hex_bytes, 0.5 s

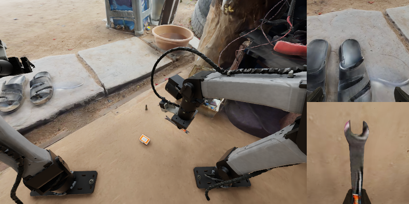R 143 483 289, 1 100 1, 62 -1 78, 12. L -578 368 492, -23 59 77, 94 -7 34, 93. Camera 541, 4 75 66, 100 -5 0

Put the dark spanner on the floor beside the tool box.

8107DE9277F780C807EFE800800800800800800000
